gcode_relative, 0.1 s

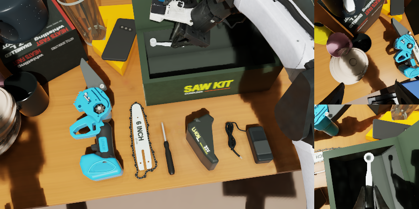R 448 -13 163, 6 57 -82, 100 -5 3, 12. L 253 373 295, 45 -10 -89, -21 -98 1, 74. Camera -1 -1 711, 45 4 -89, 3 -100 -4

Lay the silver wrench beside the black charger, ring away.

T1 G91 G1 X-4.8 Y-7.8 Z0.5 A0.2 B-0.2 C-2.3 S7.1
T2 G91 G1 X0.0 Y0.0 Z0.0 A0.0 B0.0 C0.0 S73.9
